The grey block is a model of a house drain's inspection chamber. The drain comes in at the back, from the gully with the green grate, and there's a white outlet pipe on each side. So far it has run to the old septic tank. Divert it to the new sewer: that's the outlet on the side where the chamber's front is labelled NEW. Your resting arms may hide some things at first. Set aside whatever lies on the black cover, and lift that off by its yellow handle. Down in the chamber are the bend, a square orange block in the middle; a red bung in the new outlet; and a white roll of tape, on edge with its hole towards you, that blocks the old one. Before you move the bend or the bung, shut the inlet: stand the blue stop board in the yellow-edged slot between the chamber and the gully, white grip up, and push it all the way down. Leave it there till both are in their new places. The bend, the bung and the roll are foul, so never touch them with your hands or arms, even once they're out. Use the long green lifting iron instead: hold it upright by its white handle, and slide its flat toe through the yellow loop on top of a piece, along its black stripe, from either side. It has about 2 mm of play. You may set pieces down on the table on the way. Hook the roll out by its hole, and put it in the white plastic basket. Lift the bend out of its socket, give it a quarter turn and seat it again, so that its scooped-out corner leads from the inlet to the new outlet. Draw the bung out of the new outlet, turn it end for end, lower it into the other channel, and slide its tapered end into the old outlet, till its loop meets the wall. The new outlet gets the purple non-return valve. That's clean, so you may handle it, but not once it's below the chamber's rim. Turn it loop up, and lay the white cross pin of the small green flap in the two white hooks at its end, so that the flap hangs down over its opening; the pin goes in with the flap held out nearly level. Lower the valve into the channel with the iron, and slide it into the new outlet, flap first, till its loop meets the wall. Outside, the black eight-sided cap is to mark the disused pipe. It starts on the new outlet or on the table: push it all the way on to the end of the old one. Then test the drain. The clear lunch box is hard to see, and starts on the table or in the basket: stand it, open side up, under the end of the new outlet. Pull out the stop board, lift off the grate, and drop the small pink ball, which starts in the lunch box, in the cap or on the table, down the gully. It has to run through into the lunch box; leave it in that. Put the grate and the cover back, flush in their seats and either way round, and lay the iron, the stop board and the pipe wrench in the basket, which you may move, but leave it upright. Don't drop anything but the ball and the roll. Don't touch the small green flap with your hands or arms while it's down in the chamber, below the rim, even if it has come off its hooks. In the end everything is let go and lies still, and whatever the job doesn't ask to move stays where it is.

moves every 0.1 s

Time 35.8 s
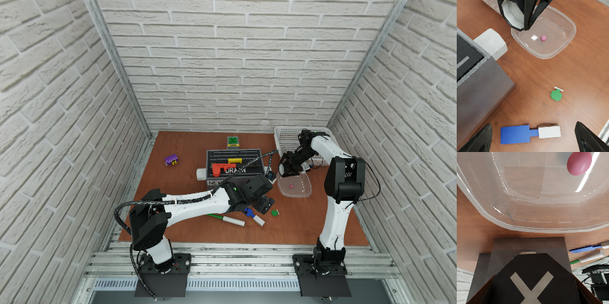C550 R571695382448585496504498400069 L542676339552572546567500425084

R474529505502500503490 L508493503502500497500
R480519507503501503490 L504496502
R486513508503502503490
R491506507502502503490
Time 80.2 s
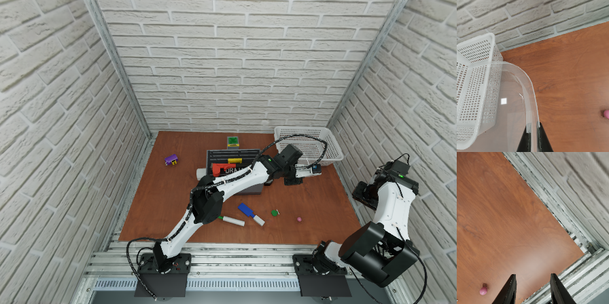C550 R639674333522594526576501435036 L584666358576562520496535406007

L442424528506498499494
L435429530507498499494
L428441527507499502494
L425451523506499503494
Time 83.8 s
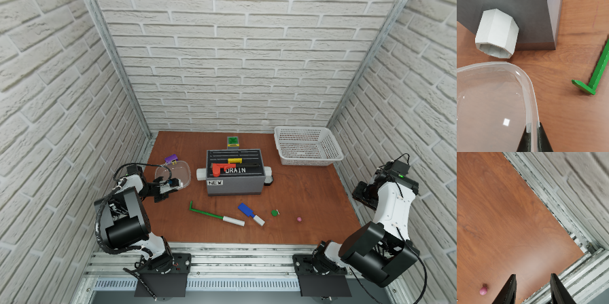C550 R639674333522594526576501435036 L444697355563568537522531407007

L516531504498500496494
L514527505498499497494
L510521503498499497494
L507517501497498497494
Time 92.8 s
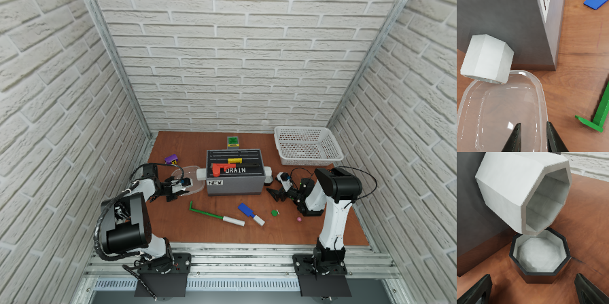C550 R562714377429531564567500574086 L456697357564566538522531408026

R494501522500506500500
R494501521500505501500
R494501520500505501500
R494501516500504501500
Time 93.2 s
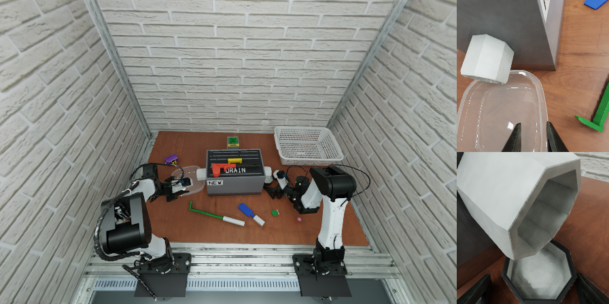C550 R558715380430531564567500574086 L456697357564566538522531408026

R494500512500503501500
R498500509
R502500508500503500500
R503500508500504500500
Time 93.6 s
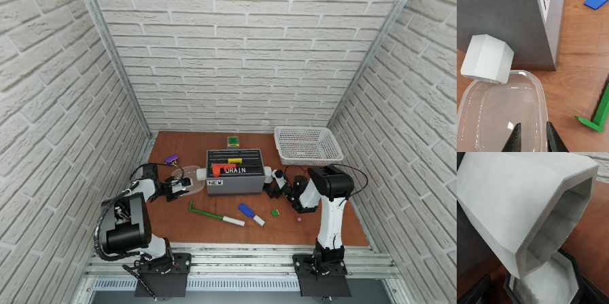C550 R556715381429530564567500575086 L456697357564566538522531408026

R504500508500504500500
R504500508500504500500
R504500508500504500500
R503500508500503500500
R502500506
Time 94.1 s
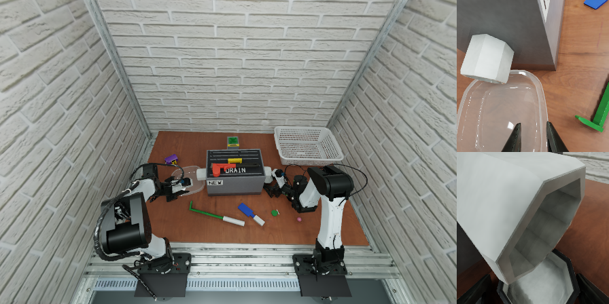C550 R557715383430530565568500573086 L456697357564566538522531408026

R502500503
hold
hold
hold
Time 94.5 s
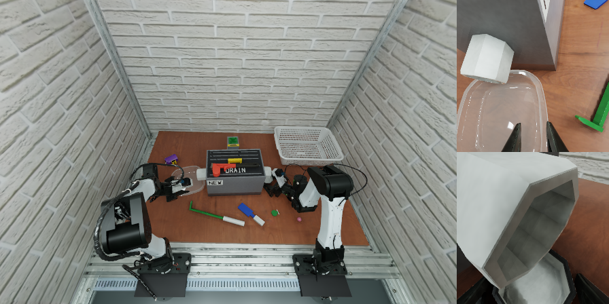C550 R557715383431530566569500572086 L456697357564566538522531408026

R500500500499500500468
R500500500499500500468
R500500500500500500482
R500500500500500500488
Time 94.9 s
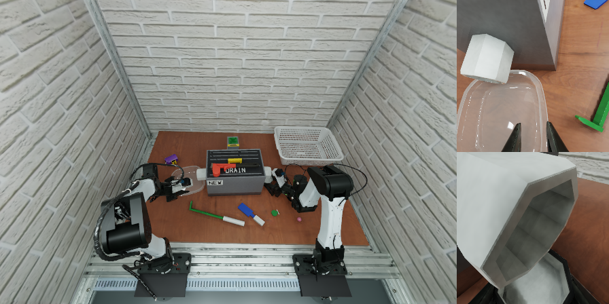C550 R557715383431530566569500572066 L456697357564566538522531408026

R500500499500500500488
R500500500500500500488
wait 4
R505494494501499500490
R510487488
R516483481503498500490
R521479476506497500490
R523481472505496501490
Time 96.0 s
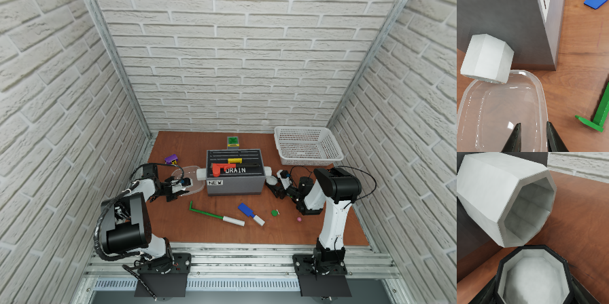C550 R564713378433531567571501570066 L456697357564566538522531408026

R523484467503495501490
R519472468503495500490
R514463470503494500490
R510462476499498496490
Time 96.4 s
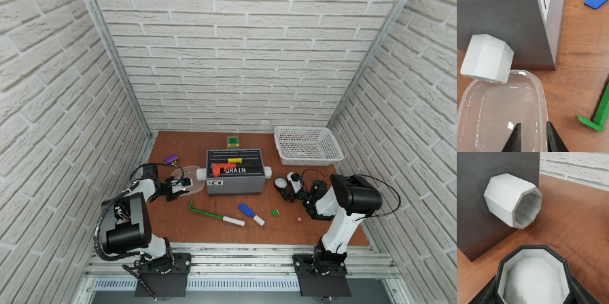C550 R572704371434530569572498569066 L456697357564566538522531408026

R510472479492502493490
R507491474482505489490
R508508470475507486490
R511518468470508484490
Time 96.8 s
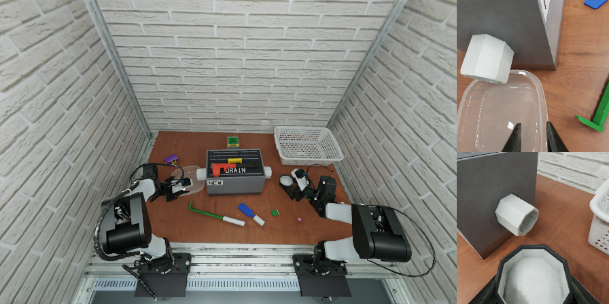C550 R575694366442541570576496565066 L456697357564566538522531408026

R513521465469508483490
R516520462469507481490
R518518460470506480490
R519513460470504479490
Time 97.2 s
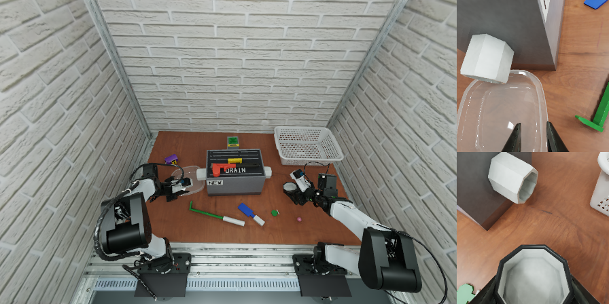C550 R580697358457567560580499560066 L456697357564566538522531408026

R520509460471502479490
R521506460471500479490
R522505461471498478490
R523502464471496478490
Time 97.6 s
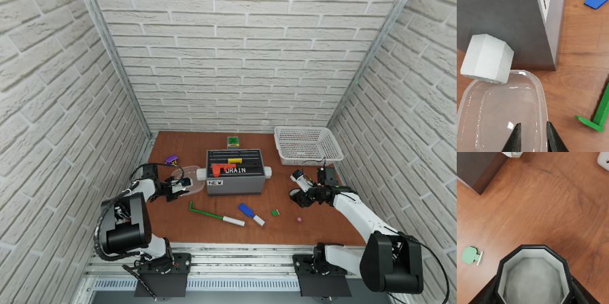C550 R586697350473587541581497558066 L456697357564566538522531408026

R523500467471495478490
R524496472472493478490
R524493475473492479490
R524493482473491479490
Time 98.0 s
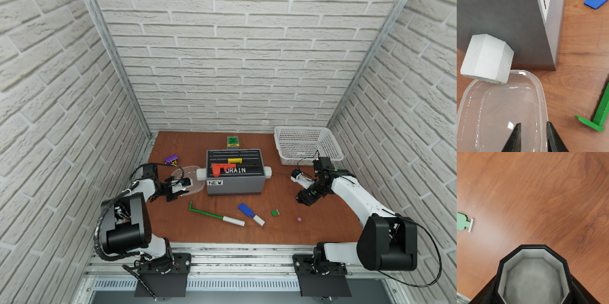C550 R592695347492598517578496563066 L456697357564566538522531408026

R525493486473490479490
R524496493473488479490
R525497498473487479490
R522508500477488482490
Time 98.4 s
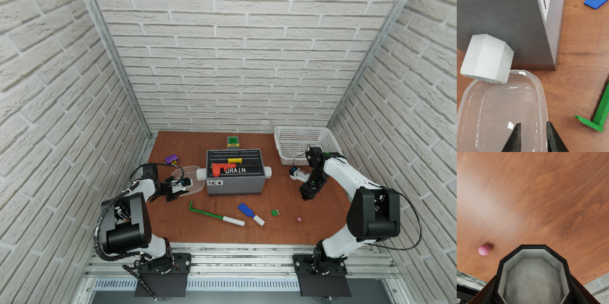C550 R599695351510599496571495570066 L456697357564566538522531408026

R520517501481489485490
R516528489485492490490
R513533482488495493490
R510529482492496496490
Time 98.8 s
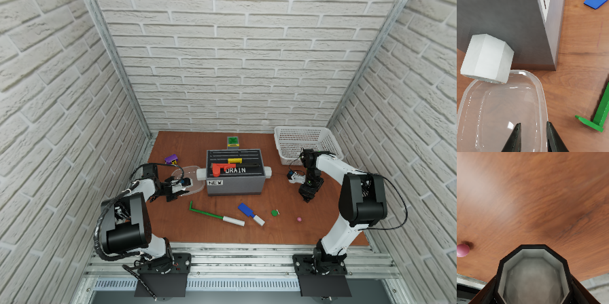C550 R603703351520597485567497574066 L456697357564566538522531408026

R507525484493497498490
R505520489495497499490
R504518489495498499490
R504514487494498499490
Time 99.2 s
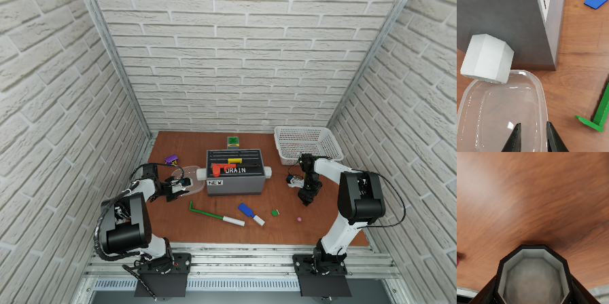C550 R603709351521597485566497575066 L456697357564566538522531408026

R503511486493498499490
R503507486493499499490
R503505486493499499490
R503505486493499499490
R503505486493499499490
R503505486493499499490
R503505486493499499490
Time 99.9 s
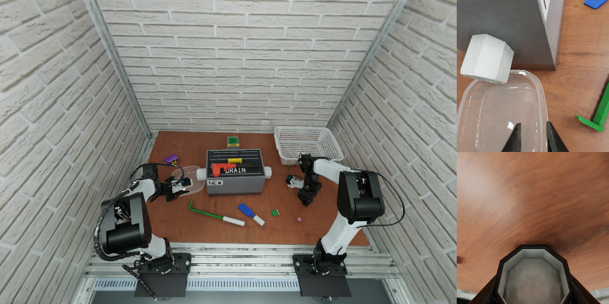C550 R603710351521597485566497575066 L456697357564566538522531408026

R503505486493499499490
R503505487494499499490
R503505487494499499490
R503505487494499499490
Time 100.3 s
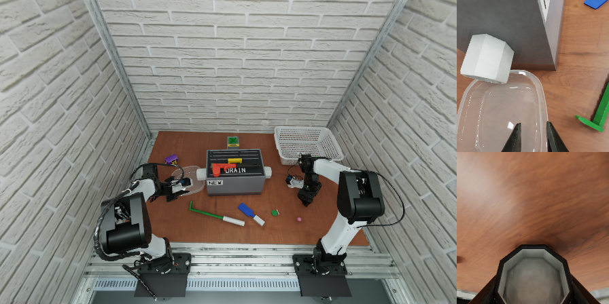C550 R603710351521597485565498576066 L456697357564566538522531408026

R503505487494500499490
R503505487494500499490
R503505487494500499490
R503505487494500499490
R502505487494500499490
R502505487494500499490
R502505487494500499490
R502505487494500499490
R502505488494500499490
R502505488494500500490
R501505488494500500490
R501505488494500500490
R501505488494500500490
R501505488494500500490
R501505488494500500490
R501505488494500500490
R501505488494500500490
R501505488494500500490
R501502493495500500490
R500499498495500500490
R500500499495500500490
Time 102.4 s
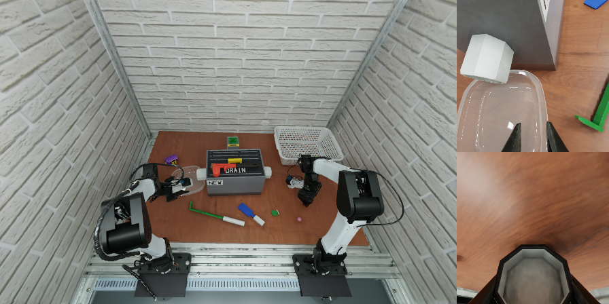C550 R604710350522596483565499576066 L456697357564566538522531408026

R500501499495500500490
R500501499497500500490
hold
hold
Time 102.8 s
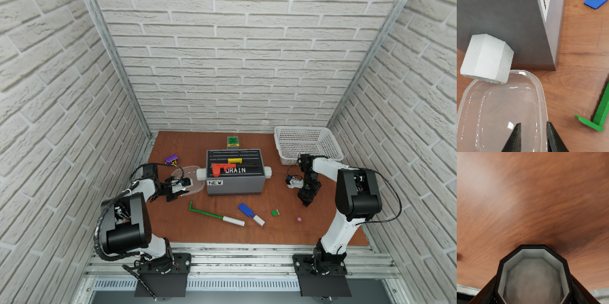C550 R604710351522596481565500576066 L456697357564566538522531408026

hold
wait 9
R500501499498500500520
R500501498498500500520
R500500499499500500515
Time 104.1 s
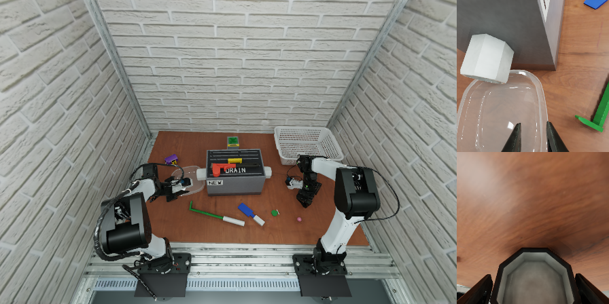C550 R604711350522595479565502576084 L456697357564566538522531408026

R499495501
R499494501
R499494501
R497483503503500501500
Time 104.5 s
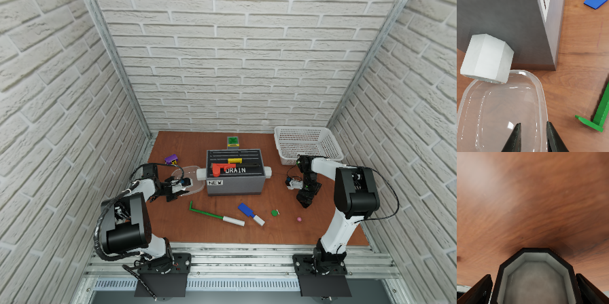C550 R604711350522595478565502576084 L456697357564566538522531408026

R495471505505500501500
R492458507505500502500
R490451508504500504500
R492458502503502511500
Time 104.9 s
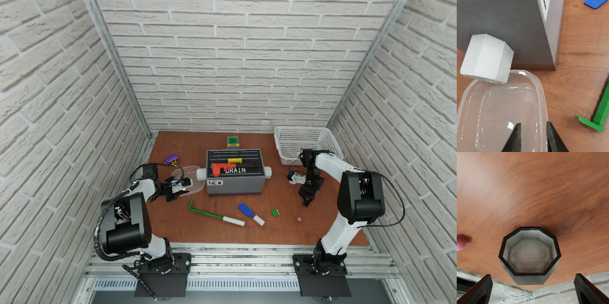C550 R603700352522596483565499576084 L456697357564566538522531408026

R494467493502503517500
R494480486503503524500
R493487487506502527500
R488489492510500529500
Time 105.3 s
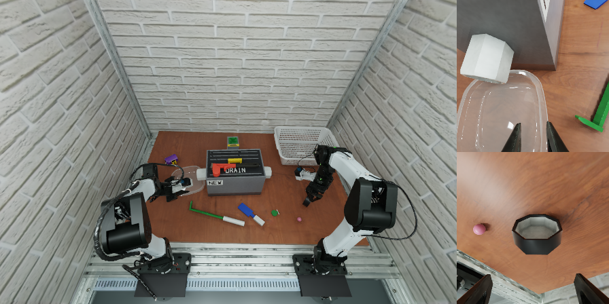C550 R605693348502599486568509572084 L456697357564566538522531408026

R485490495513499530500
R485490502517498530500
R486489507520498529500
R487491511523498527500
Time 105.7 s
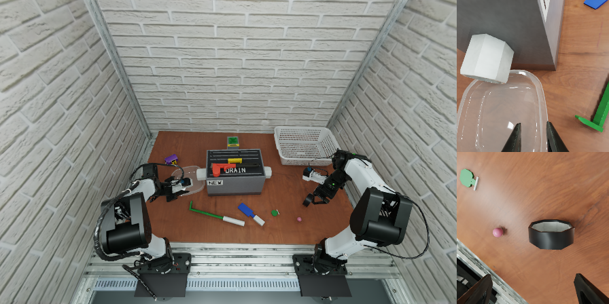C550 R605691344477597497567518572084 L456697357564566538522531408026

R487491515526497526500
R489494517528497525500
R492495520530497523500
R495499521532498521510
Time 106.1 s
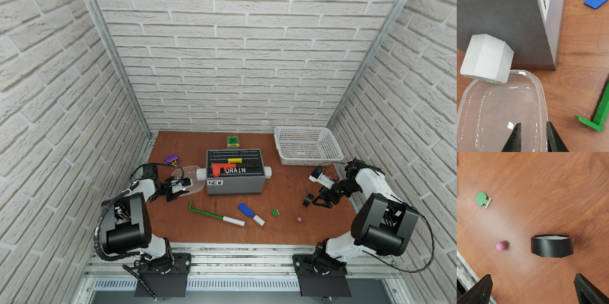C550 R604691344457589516565518574087 L456697357564566538522531408026

R497502521534499519510
R498507520534499518505
R499510519534500516500
R502507519530500511500
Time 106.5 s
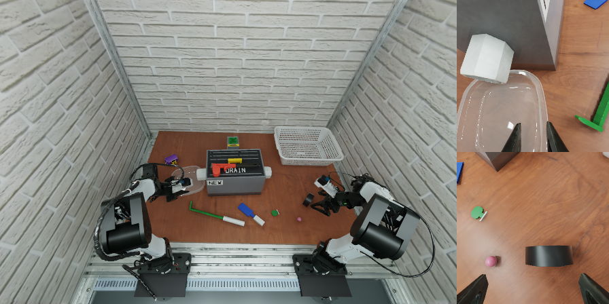C550 R605697344445575536565512575094 L456697357564566538522531408026

R504503518525500507500
R503497519519499504500
R501494516514498503500
R499494513510498503500
